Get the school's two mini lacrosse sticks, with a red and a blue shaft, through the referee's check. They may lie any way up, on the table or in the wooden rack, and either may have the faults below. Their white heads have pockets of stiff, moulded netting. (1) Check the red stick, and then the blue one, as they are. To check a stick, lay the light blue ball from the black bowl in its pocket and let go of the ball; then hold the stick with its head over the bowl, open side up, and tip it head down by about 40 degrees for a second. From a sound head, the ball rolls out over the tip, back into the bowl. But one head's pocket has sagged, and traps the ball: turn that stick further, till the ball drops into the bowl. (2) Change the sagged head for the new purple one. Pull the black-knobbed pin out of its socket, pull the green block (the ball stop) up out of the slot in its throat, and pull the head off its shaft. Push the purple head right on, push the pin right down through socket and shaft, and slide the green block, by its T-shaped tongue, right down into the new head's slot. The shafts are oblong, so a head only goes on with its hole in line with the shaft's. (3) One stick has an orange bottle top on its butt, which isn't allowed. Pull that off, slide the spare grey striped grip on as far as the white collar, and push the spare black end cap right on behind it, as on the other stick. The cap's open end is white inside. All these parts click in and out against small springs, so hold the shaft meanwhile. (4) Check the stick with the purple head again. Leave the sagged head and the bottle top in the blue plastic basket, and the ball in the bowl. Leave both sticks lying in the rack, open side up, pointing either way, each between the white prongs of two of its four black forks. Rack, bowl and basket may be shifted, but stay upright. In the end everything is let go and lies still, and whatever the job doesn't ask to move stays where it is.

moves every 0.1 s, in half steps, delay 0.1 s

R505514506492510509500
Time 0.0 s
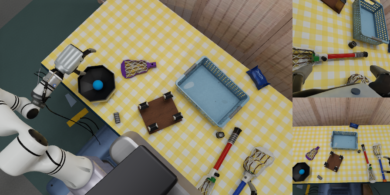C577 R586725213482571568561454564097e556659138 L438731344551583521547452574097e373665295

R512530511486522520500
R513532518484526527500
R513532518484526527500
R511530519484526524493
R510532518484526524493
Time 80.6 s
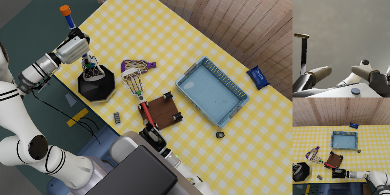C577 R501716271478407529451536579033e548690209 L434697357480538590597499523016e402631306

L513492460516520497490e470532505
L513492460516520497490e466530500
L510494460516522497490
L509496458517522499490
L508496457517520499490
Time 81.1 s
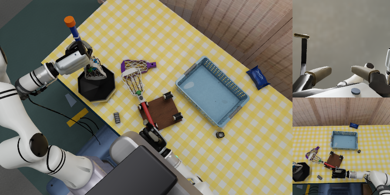C577 R501716271478407529451536579033e548690209 L438694347498523597600496503016e396638307

L508498457516520497490e460526490
L506500458516522497490e456524485
L502502459517520499490
L501502457517520499490
L501502457516522497490
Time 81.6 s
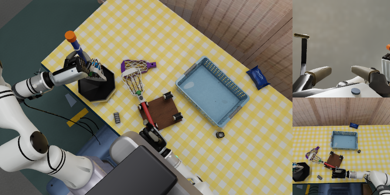C577 R501716271478407529451536579033e548690209 L440693337517507598599496483016e389645306

L499502474509512498490e469512485
L499502477509510498490e465508480
L496502477513512500490
L496506474510512499490
L498502486506506498490
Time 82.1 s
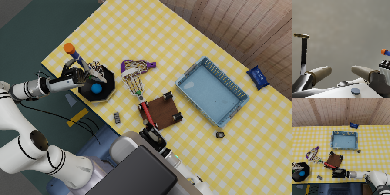C577 R501716271478407529451536579033e548690209 L440694329530496595595498470016e383649303

L498502488506506498490e480506486
L497502487506506498490e474506482
L497506484506508500490
L498504486507508499490
L498504486507508499490
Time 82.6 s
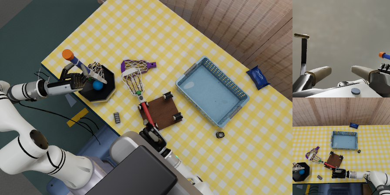C577 R501716271478407529451536579033e548690209 L439694326536491593593499464016e380651301

L498502488504504499490e484506487
L498500494e484502487
hold
hold
hold
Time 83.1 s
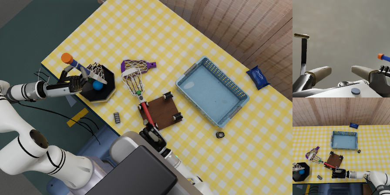C577 R501716271478407529451536579033e548689210 L439694324538488592592500461016e378652300

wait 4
R502486506507496486500 L503472497503502500490
R506474510514492473500 L507442496504504499490
R510466515518490466500 L527446485516514500490
R509468513518490466500 L545468472524524501490
R509468513517490465500 L554492467527528501490e508504506
R509468513517490465500 L552500469528528499490e506512508
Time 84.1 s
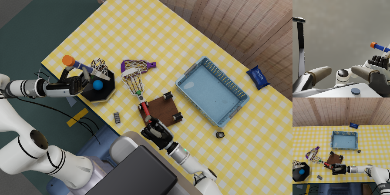C577 R503709274455412515454537581033e550679214 L445686320548478585587505451016e381646301

R509470513517490467500 L554508467527526501490
R509472511517488467500 L557508465526528499490
R509474511518490466500 L560508460526530499490
R508474509518490466500 L560510457524530501490
R505486506512494480500 L539506472513518500490
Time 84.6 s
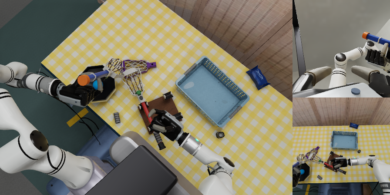C577 R505702276431428497458537583033e551666217 L458687311567460563573519435016e385649304

R505488503512494480500 L539506472512518498490
R504488502513492476500 L551508462517524499490
R507486505513494478500 L547506466514522498490
R505488503513494481500 L544508465513520500490
R505490503515492477500 L552510459516524500490
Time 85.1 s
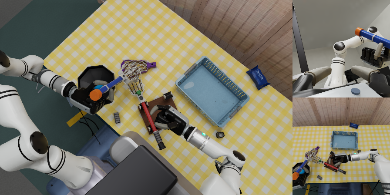C577 R507698277419443486460535585033e551659219 L469689303576453545561527426016e392650309

R505488503513494478500 L547508463513522500490
R507490502513494478500 L549508461514522498490
R506490500513492476500 L552512456514524498490
R505490503513494478500 L546510461512522498490
R506490500513494478500 L546512461513522500490
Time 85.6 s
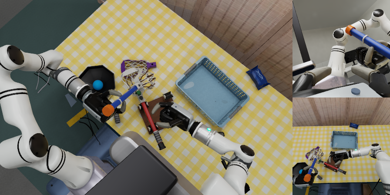C577 R508696278411462475461532587033e550652220 L481692293583449523546537419016e401651312

R507492499515492477500 L552514456516524500490
R506492500512492480500 L546510461513522497490
R506494500513492478500 L546512461514522498490
R506494498516490473500 L550518457516526500490
R506494500512494480500 L540510466513522500490
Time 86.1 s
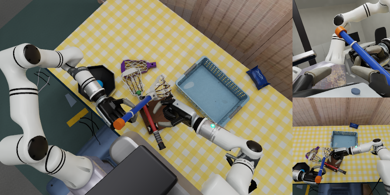C577 R510694278408483465461529588033e548645220 L492695283585447501530547417016e413652315

R506494500512492480500 L538514465516522500490
R507496496516488473500 L545522457520528502490
R510494499520486468500 L549526453523532502490
R510496499518486469500 L546524456524532501490
R509498498517484470500 L542526459523532502490
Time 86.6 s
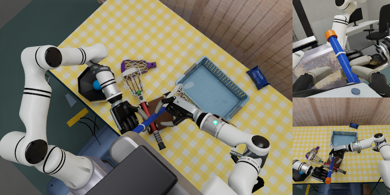C577 R511693277411510456459525588033e545638220 L502701273583451473510560421016e429653314

R510500499517484470500 L540526461523532502490
R510502499515482469500 L537526460524530503490
R510504499515480469500 L536526462524530503490
R511506501515478469500e489484499 L522516476514518501490
R511510501514478470500e490486501 L508504488503506500490
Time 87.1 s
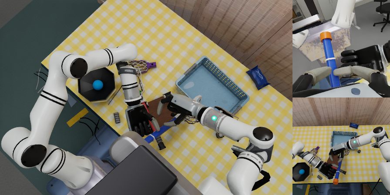C577 R514694277426540446452525584033e541632220 L511708265573461444490575434016e446654309

R510510502515478471500 Le515494493
R508512501514476473500 Le516494491
R511518501512474474500
R513522500509472474500
R512526498508472475500
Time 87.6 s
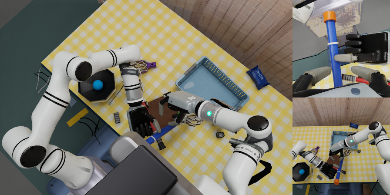C577 R517697277451562439441528576033e538631222 L512708264573462443489575435016e449653308

R510526499508470475500
R510530499508470475500
R509530498507472478500
R505520496504484486500
R502516493502492493500
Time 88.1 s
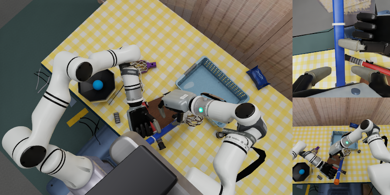C577 R520704277480574436431536563033e535634226 L512708264573462443489575435016e450653308

R502516493502496496500
R502516490500496497500
R501514492500496497500
R502514493502496496500
R502514493 Le509496495
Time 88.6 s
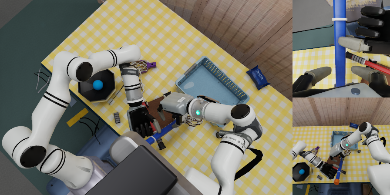C577 R520708275486576436429537560034e534632226 L512708264573462443489575435016e450653307

R502512493500498497500 Le509496495
R502506496
hold
hold
hold
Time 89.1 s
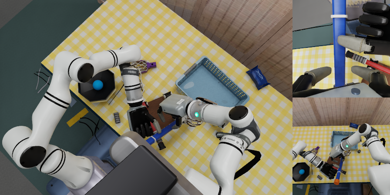C577 R520709274488576436429538559034e533631226 L512708264573462443489575435016e451653307

hold
hold
hold
hold
R498508494499498498500
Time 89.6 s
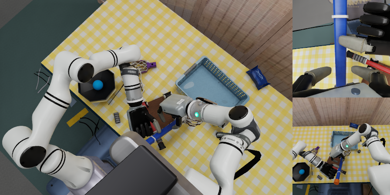C577 R521709274488576436429538559034e533631226 L512708264573462443489575435016e451653307

R497514487
R496514485497498500500
R498512488
R498508494
R498508494497500500500
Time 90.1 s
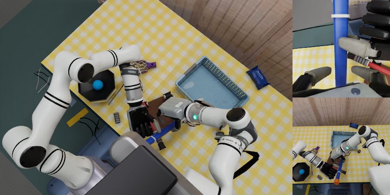C577 R520712272490576435428539557034e533630225 L512708264573462443489575435016e451653307

R499508493
R498512488499498498500
R498508491
R497504497499500498464
R500502500500500500464
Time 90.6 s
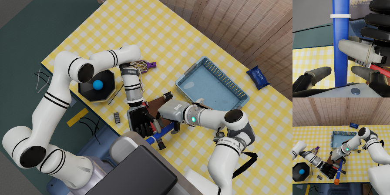C577 R520714270491575434428541556027e532630225 L512708264573462443489575435016e451653307

R498500501498500501484
R498500501498500501484
R498500501500500500484
hold
hold
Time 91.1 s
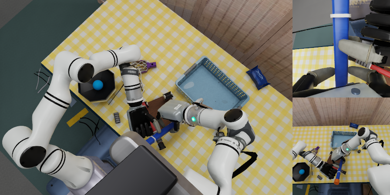C577 R520714270491575434428541556020e532630226 L512708264573462443489575435016e451653307

hold
hold
L500500500500500500526
L500500500500500500526
L500500500500500500517
L498504501502500499505
